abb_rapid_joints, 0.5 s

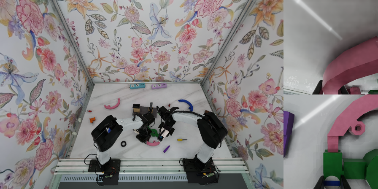R joints 37 102 62 -55 -19 -108, 187 -93 27, -28 20 -94, 58 82 0, 21. L joints -50 105 62 -48 21 -96, 148 31 19, -28 -22 -93, 71 -70 -5, 18. Camera -128 70 892, 63 -1 -77, -1 -100 0
T_ROB_R: MoveAbsJ [37.2,102.1,61.5,-55.2,-19.3,-108.4], vmax, fine, tool0;
T_ROB_R: g_MoveTo 21.2;
T_ROB_L: MoveAbsJ [-50.4,105.0,62.3,-48.3,21.4,-96.2], vmax, fine, tool0;
T_ROB_L: g_MoveTo 17.9;

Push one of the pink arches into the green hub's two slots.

T_ROB_R: MoveAbsJ [37.2,102.1,61.6,-55.3,-19.3,-109.1], vmax, fine, tool0;
T_ROB_R: g_MoveTo 0.0;
T_ROB_L: MoveAbsJ [-50.2,105.3,62.7,-48.8,21.5,-95.9], vmax, fine, tool0;
T_ROB_L: g_MoveTo 32.9;
